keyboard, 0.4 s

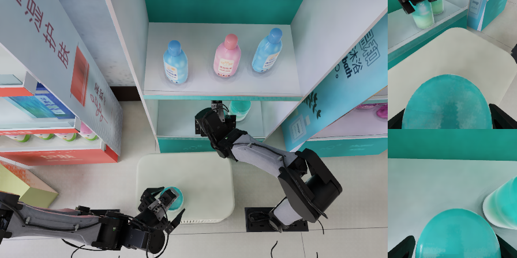R 96 880 362, -1 71 70, 100 -1 3, 92. L -47 856 69, 58 59 56, 70 -2 -71, 91. Camera 955, 3 94 34, 100 -3 0

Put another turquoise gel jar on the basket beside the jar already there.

L> a1 r3 s1
